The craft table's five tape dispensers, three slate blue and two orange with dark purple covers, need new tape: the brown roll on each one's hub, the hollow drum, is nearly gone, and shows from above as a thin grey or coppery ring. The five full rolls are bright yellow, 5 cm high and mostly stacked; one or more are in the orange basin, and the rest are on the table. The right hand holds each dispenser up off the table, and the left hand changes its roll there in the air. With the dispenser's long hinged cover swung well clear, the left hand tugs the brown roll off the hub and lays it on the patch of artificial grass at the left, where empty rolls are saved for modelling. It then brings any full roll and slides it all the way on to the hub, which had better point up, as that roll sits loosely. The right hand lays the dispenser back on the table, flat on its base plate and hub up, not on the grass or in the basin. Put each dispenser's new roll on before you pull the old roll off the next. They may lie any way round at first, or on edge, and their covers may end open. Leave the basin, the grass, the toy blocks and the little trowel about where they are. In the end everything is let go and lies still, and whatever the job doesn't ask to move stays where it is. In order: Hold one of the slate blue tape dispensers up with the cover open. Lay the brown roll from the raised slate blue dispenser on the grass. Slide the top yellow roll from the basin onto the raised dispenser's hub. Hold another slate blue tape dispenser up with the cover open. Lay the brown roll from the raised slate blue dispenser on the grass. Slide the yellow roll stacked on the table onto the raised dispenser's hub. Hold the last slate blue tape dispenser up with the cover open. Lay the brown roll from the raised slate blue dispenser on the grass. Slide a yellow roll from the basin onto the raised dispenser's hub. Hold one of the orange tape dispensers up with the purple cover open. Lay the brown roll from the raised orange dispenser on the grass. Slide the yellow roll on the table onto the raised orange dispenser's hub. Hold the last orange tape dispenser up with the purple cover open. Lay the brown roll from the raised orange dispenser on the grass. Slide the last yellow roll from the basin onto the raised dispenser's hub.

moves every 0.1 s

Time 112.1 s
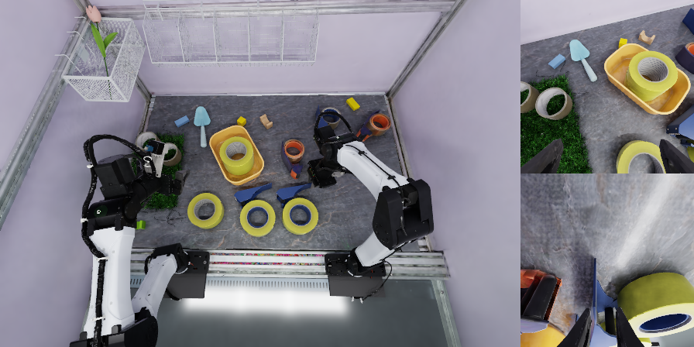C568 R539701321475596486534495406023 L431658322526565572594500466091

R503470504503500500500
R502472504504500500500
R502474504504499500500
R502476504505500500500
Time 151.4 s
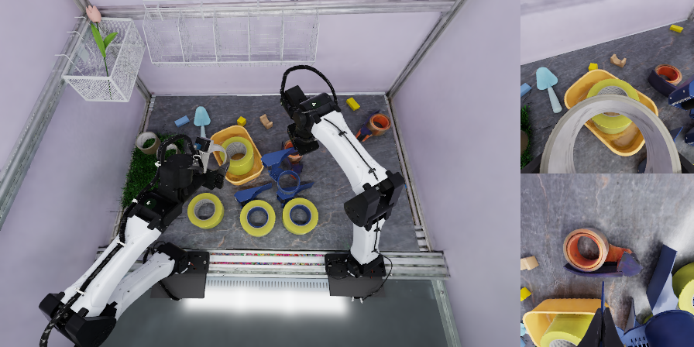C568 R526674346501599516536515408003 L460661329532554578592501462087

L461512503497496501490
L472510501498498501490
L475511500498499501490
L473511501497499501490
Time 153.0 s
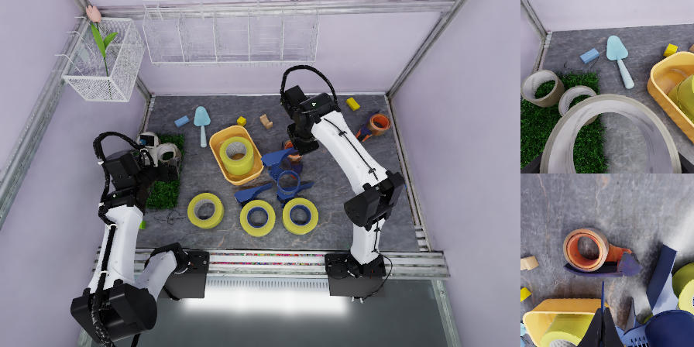C568 R527674346501599516536515408003 L414673337507562578600499492087

L464513509500496500490
L473511508
L474509509502499501490
L471506511503499501490
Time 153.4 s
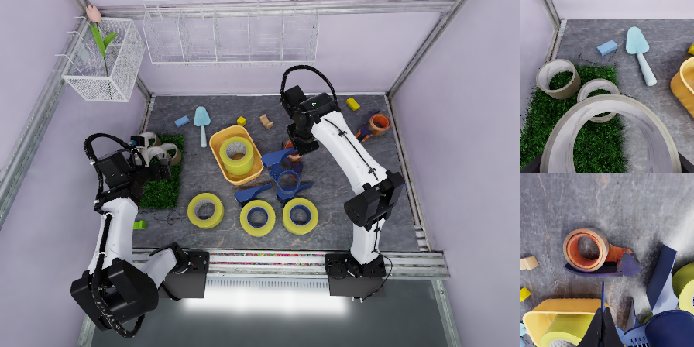C568 R527674346501599516536515408003 L404678338502564577600498499087

L463509512503497501490
L472505510502498501490
L472502512504498502490
L468499515505498503490
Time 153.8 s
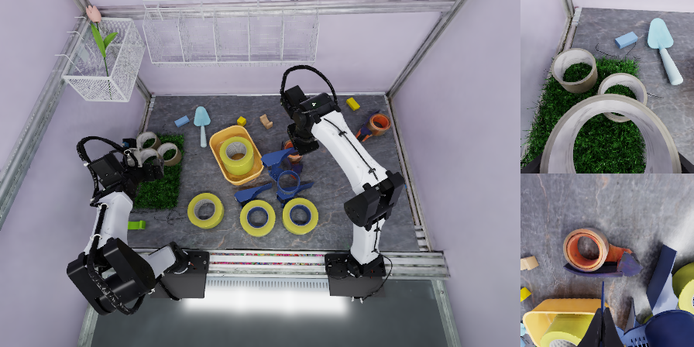C568 R527674346501599516536515408003 L394684340497567575600497506087

L459504516504496503490
L468502514504498503490
L471505513504498503490
L471509513504498503490
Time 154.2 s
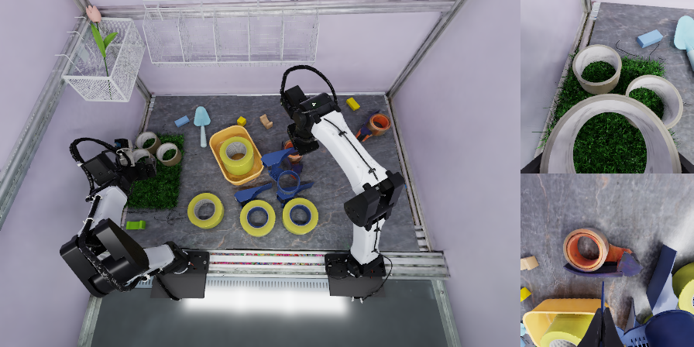C568 R527674346501599516536515408003 L384689342492567574599498513087

L465516514503497503490
L473510512503498502490
L482514510504500503490
L489519510505501504490
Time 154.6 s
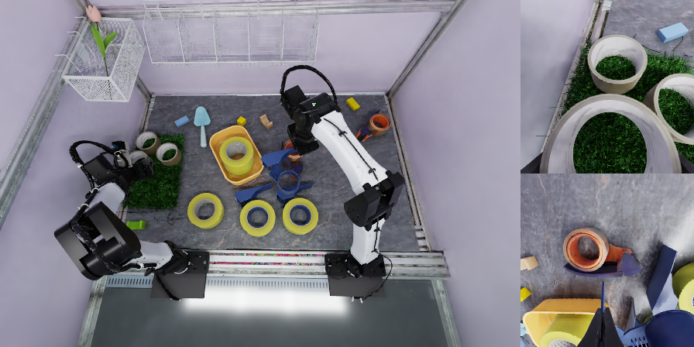C568 R527674346501599516536515408003 L377696344489567573599498517087

L492532508505502503490
L496531502503502502490
L497526501502502502490
L496515504504502503490
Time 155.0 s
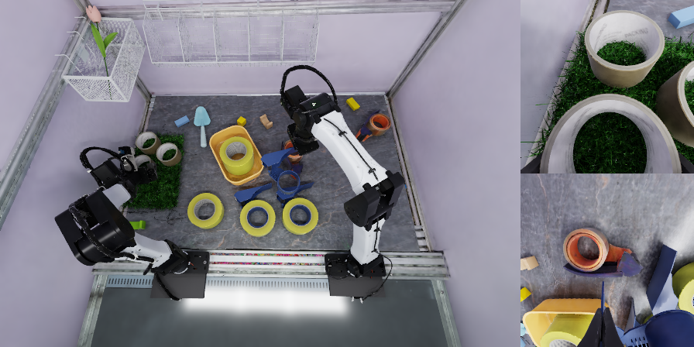C568 R527674346501599516536515408003 L376706345489567573599499517087

L496509505504502503490
L499508501503502501490
L500504500
L500503500
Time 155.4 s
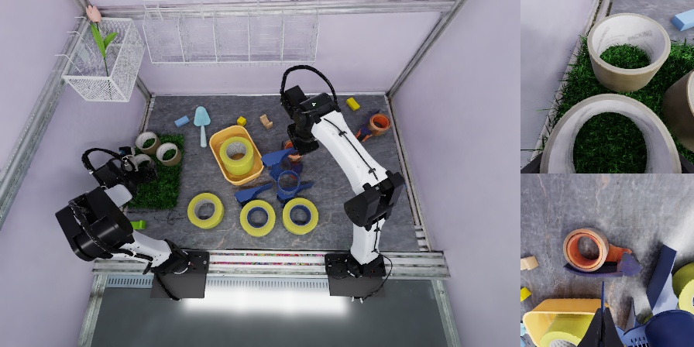C568 R527674346501599516536515408003 L375707346487565575599500517087

L501504499
L502505498
L503505498500502499514
L503504499500502499506
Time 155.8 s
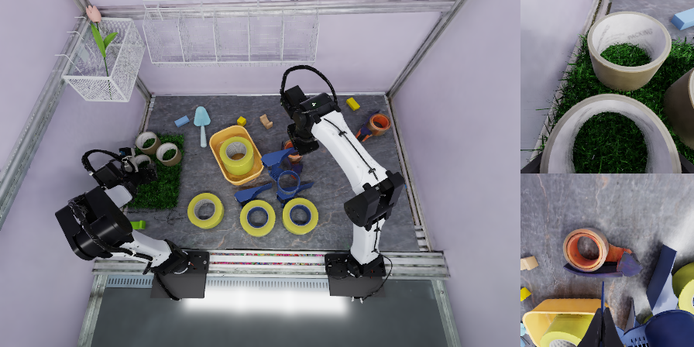C568 R527674346501599516536515408003 L375708345488565575599500516089

L502502500500501500505
L501502499
L501502499
hold
L502483488
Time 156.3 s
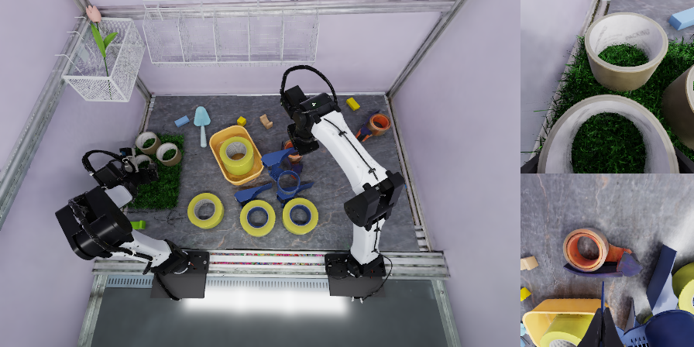C568 R527674346501599516536515408003 L376708345489564576599500515091

L504465477
L506446470
L507435471
L509458480
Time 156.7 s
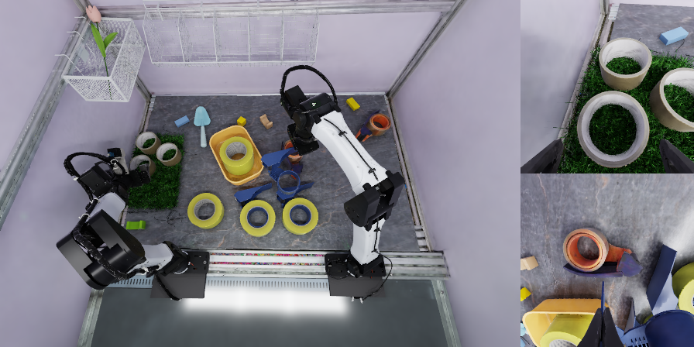C568 R527674346501599516536515408003 L375692338486562577599502517091

L508481489496502496500
L507497494496501496500
L505499496497501497500
L501495499
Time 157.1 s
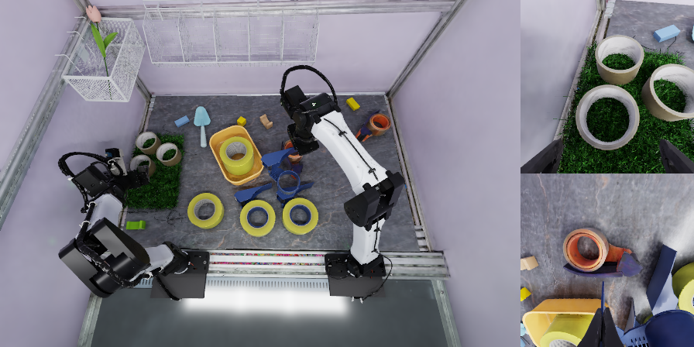C568 R527674346501599516536515408003 L377691335489565575599499515091

L500493501
L499491502
L498491502
L499494501
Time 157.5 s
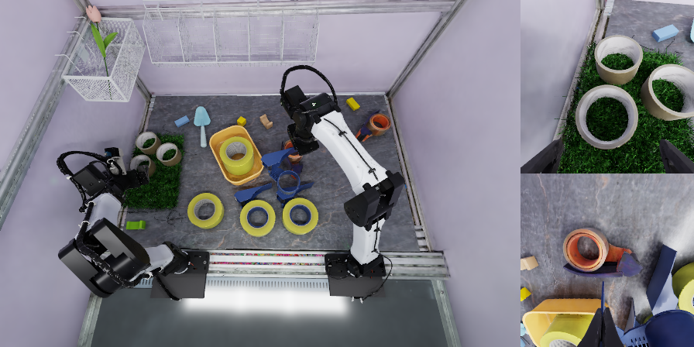C568 R527674346501599516536515408003 L377691335489566575599499515091

L500495501
L499496501
L499497501
L499498501
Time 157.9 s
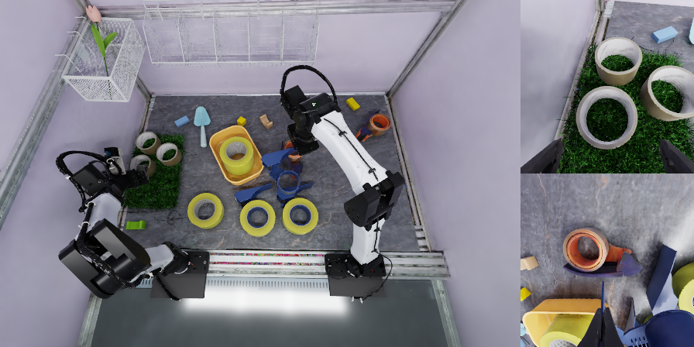C568 R527674346501599516536515408003 L377690335489565575599499515091

hold
hold
L514497504498501500460
L528496508495503500460
L540495511493504500472
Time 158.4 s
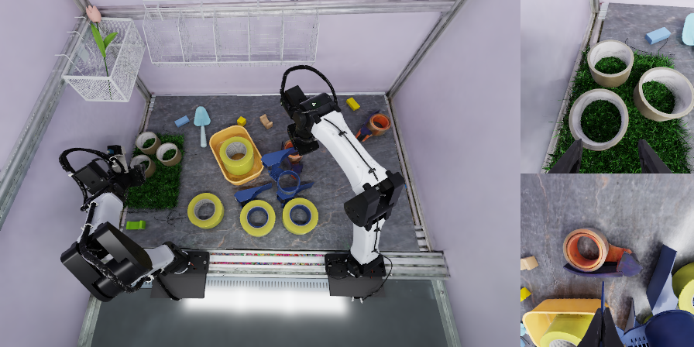C568 R527674346501599516536515408003 L382688337491566575599500511051

L533499508493502500494
L530503504491499499500
L531506503489499499500
L537503506488499499500
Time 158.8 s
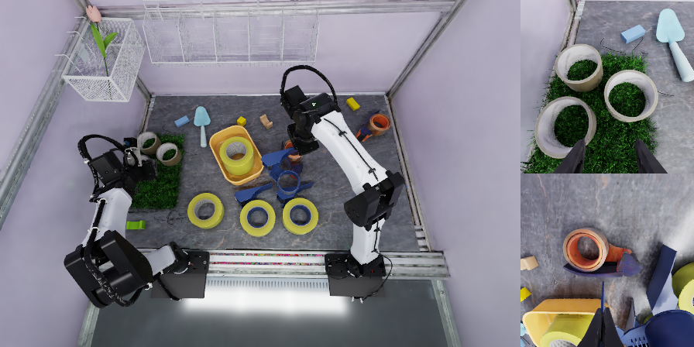C568 R527674346501599516536515408003 L395686341496570571600501505046

L530502504491499500500
L528503503490498500500
L529504502489498500500
L535503505489499500500
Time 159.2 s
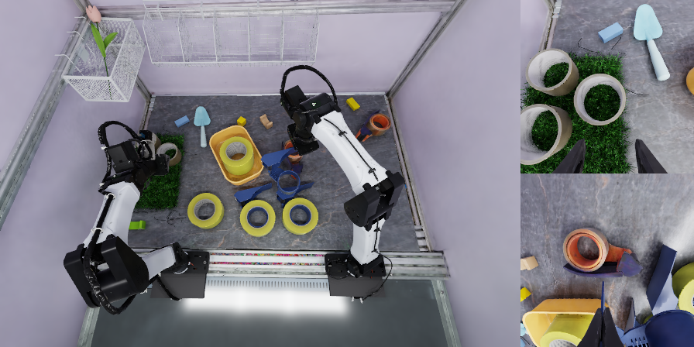C568 R527674346501599516536515408003 L407684344499574567600502500046

L529505504490499500500
L527510502488498500500
L529512502486498500500
L535511505486499501500
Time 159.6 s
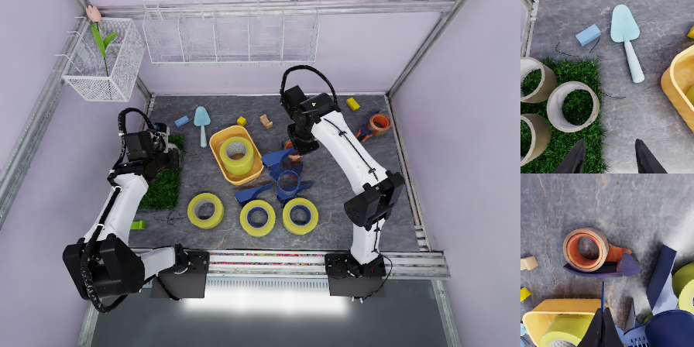C568 R527674346501599516536515408003 L419682347502578562600501495046

L528510503488499501500
L526511502488498502500
L528512502487498502500
L534510505487499502500
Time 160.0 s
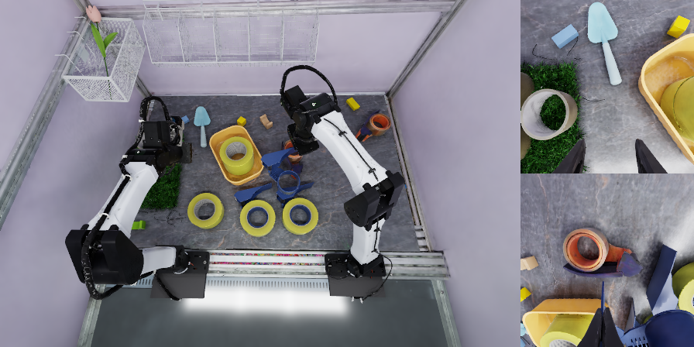C568 R527674346501599516536515408003 L430680350505582556600501490046

L528510502489499502500
L526511501488498502500
L528512501487498503500
L533511505487500503500
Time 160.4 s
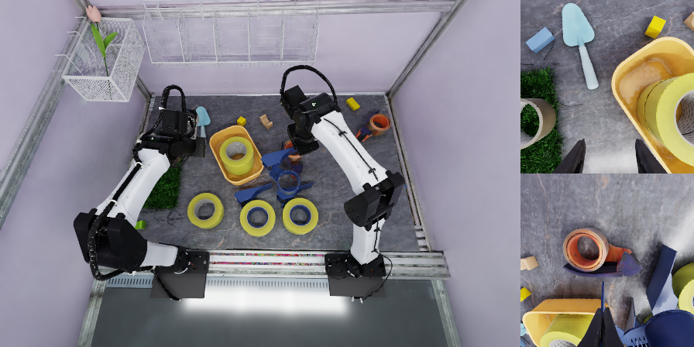C568 R527674346501599516536515408003 L442679353508586551599499486046

L528512502488500503500
L521512499488499504500
L517514498489498504500
L516514498490499505500
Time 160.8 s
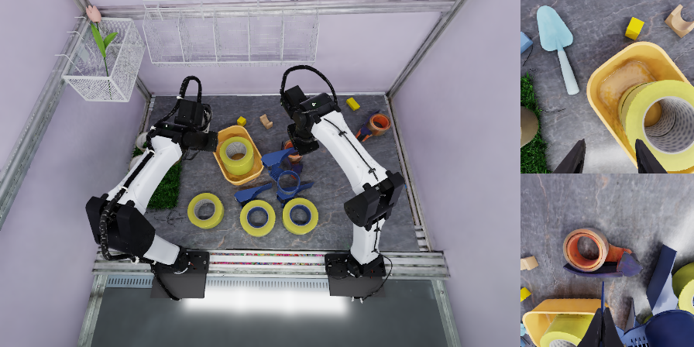C568 R527674346501599516536515408003 L452677355510589545599498483046

L514515497490499504500
L510514497491498505500
L507514497492498505500
L506514497493498505500
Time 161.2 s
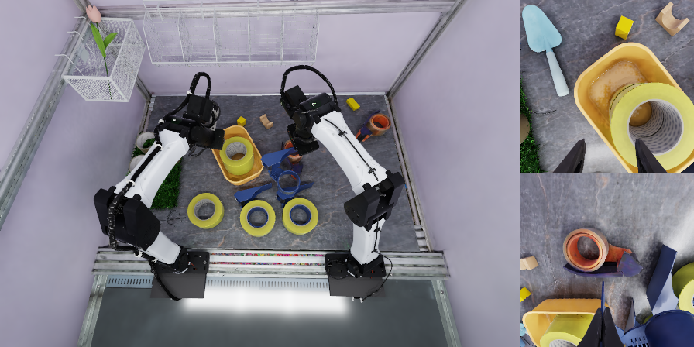C568 R527674346501599516536515408003 L457677356510590542598497482046

L505515497493498505500
L505515498493499504500
L505515498493499504500
L503515497494499504500
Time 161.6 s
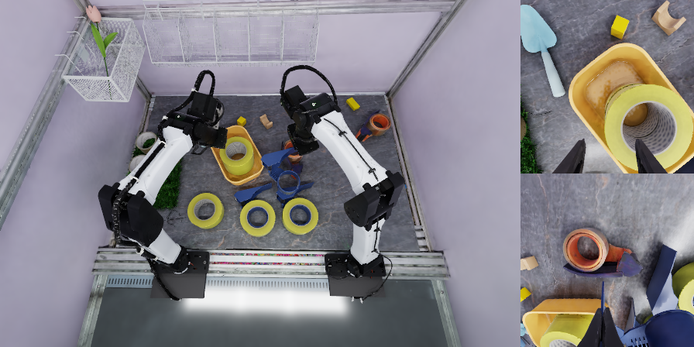C568 R527674346501599516536515408003 L459677356510591540598497481046

L502515496494499504500
L500515496494498504500
L499515496495498504500
L499515496495498504500
